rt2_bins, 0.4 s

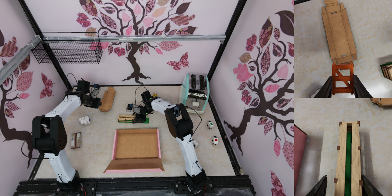R 405 18 31, -6 70 -71, 100 0 -8, 55. L 474 253 120, 50 -17 -85, -31 -95 0, 34. Camera -143 -54 879, 65 -2 -76, -3 -100 0

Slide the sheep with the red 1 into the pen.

0 123 111 160 130 124 117 102 128 128 128 128 128 128 195
